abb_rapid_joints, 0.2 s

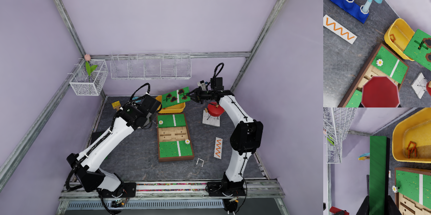R joints 6 113 105 -34 -52 43, 491 -121 260, 38 83 -41, 0 -44 -90, 18. L joints -41 84 95 -68 -25 -78, 308 131 288, 64 -1 -77, 53 -72 45, 20. Camera -118 54 877, 64 0 -77, -1 -100 -1
T_ROB_R: MoveAbsJ [5.8,112.9,104.6,-34.0,-52.2,43.3], vmax, fine, tool0;
T_ROB_R: g_MoveTo 17.9;
T_ROB_L: MoveAbsJ [-40.9,83.9,94.5,-67.9,-24.5,-77.5], vmax, fine, tool0;
T_ROB_L: g_MoveTo 19.8;

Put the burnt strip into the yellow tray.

T_ROB_R: MoveAbsJ [4.7,120.1,111.6,-37.9,-50.9,42.5], vmax, fine, tool0;
T_ROB_R: g_MoveTo 0.0;
T_ROB_L: MoveAbsJ [-33.5,81.2,93.6,-71.0,-14.6,-78.5], vmax, fine, tool0;
T_ROB_L: g_MoveTo 0.0;
